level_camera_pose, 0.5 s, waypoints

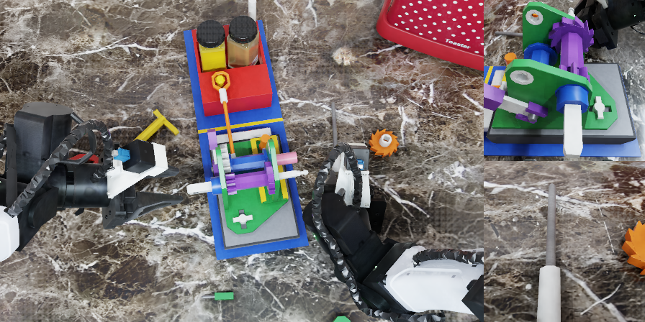R 154 831 287, 5 53 85, 100 -2 -5, 29. L -105 726 241, 88 45 14, 16 1 -99, 38. Camera 853, -1 93 36, 100 1 0
R538708322505553585600498495029 L474682310588545514516501401038

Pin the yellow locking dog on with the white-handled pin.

R537710327501553585600500498030 L474682310588545514516500401039
